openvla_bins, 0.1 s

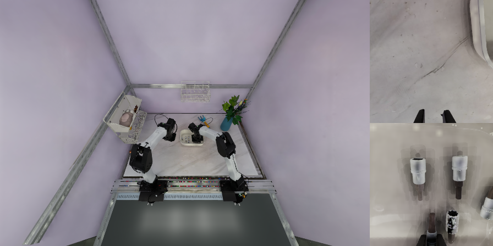R 118 180 1012, 6 53 84, 100 -7 -2, 10. L -125 143 903, 2 46 89, 97 19 -12, 19. Camera 919, 0 -63 -77

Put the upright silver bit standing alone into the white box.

128 128 129 127 128 128 0 129 128 128 128 128 128 50
